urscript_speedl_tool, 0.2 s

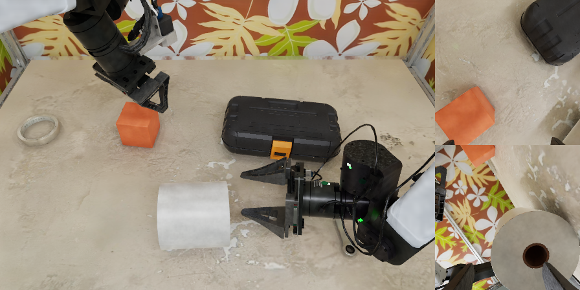R 58 457 283, -96 19 20, 6 85 -52, 67. L -130 390 454, 29 94 18, 72 -9 -69, 92. Camera 542, 1 76 65, 100 -1 0

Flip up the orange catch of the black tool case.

speedl(in_tool([0.066, 0.034, -0.045, -0.40, 0.47, -0.24]), a=5) # right
rq_move(71) # right
speedl(in_tool([0.000, 0.000, 0.000, 0.00, 0.00, 0.00]), a=5) # left
rq_move(1) # left
